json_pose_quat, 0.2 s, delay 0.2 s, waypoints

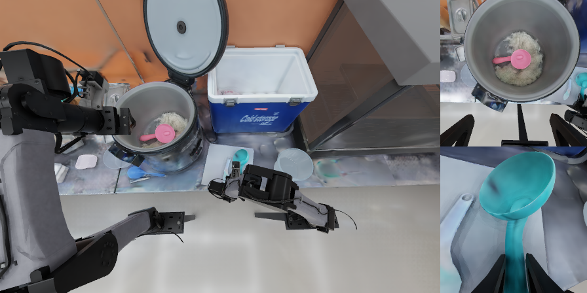R 220 -55 51, 65 -36 -67, -20 -93 31, 25. L 278 358 494, 47 2 -88, 2 -100 -1, 92. Camera 30 67 882, 40 -2 -92, -3 -100 1
{"right": {"position": [0.220, -0.055, 0.051], "rotation": [0.183, 0.913, -0.034, 0.364], "gripper": 0.025}, "left": {"position": [0.278, 0.358, 0.494], "rotation": [0.008, -0.970, -0.006, -0.243], "gripper": 0.092}}

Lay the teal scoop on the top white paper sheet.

{"right": {"position": [0.222, -0.062, 0.043], "rotation": [0.188, 0.902, -0.032, 0.388], "gripper": 0.014}, "left": {"position": [0.278, 0.357, 0.494]}}
